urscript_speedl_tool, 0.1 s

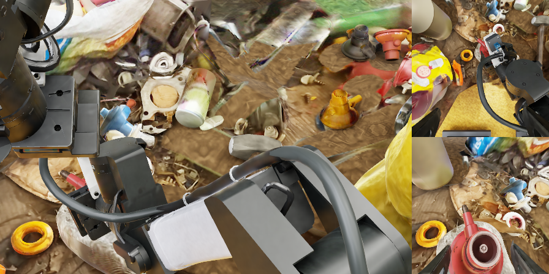R -117 612 534, -40 50 77, 83 -16 54, 68. L -145 387 391, -2 88 48, 100 -1 7, 92. Camera 735, 4 69 73, 100 -6 0

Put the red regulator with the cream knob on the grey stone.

speedl(in_tool([-0.003, -0.004, -0.003, 0.00, 0.00, 0.00]), a=5) # right
rq_move(67) # right
speedl(in_tool([0.000, 0.000, 0.000, 0.00, 0.00, 0.00]), a=5) # left
rq_move(0) # left
